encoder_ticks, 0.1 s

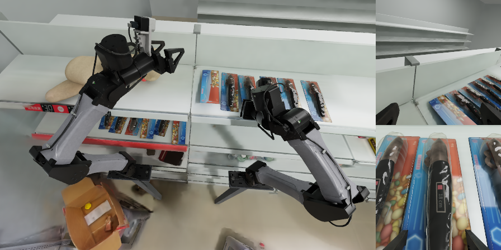R joints 36 50 71 -65 29 26, 223 -228 317, 78 -1 -62, -2 -100 -2, 62. L joints -35 64 87 -23 6 -12, 281 88 514, 76 -65 -1, -63 -75 20, 91. Camera -195 4 842, 51 3 -86, 7 -100 1
2462,2620,2859,1309,2374,2347,62,1655,2775,3040,1784,2120,1910,91

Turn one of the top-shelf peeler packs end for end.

2462,2614,2841,1321,2396,2341,21,1655,2775,3040,1784,2120,1910,92
